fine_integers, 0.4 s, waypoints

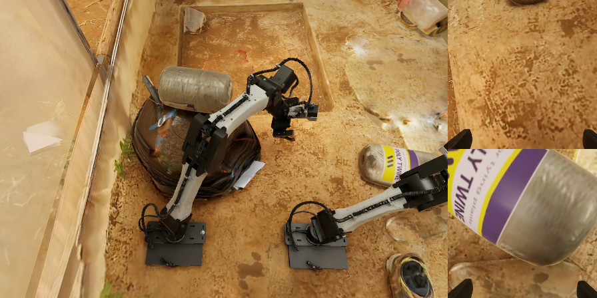R 148 -614 140, 32 13 -94, 31 -95 -3, 93. L 330 -166 162, -6 -60 -80, -97 23 -10, 94. Camera -195 48 957, 48 3 -88, 2 -100 -2
14753,-61427,13963,-29776,-4728,-5196,9275,33043,-16616,16198,15958,-20882,6374,9352

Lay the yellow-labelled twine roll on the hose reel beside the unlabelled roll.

14379,-64124,8410,-29287,-5502,-6504,9360,33586,-16007,16183,16318,-20898,6275,9368
